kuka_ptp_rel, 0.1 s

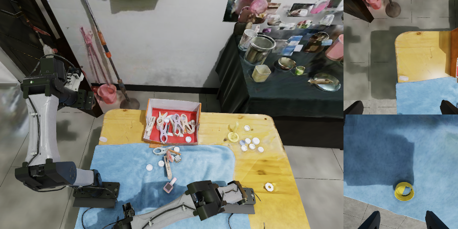R joints 113 130 112 -71 0 88, -175 97 63, -1 0 -100, 41 -91 0, 56. L joints 12 77 99 -85 7 12, 275 351 312, 46 -2 -89, -2 -100 1, 92. Camera -174 -13 923, 55 0 -83, 3 -100 3

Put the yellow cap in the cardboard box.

R: PTP_REL {A1 -0.03, A2 0.17, A3 -0.51, A4 0.57, A5 0.00, A6 -0.03}
R: GRIP(56.5)
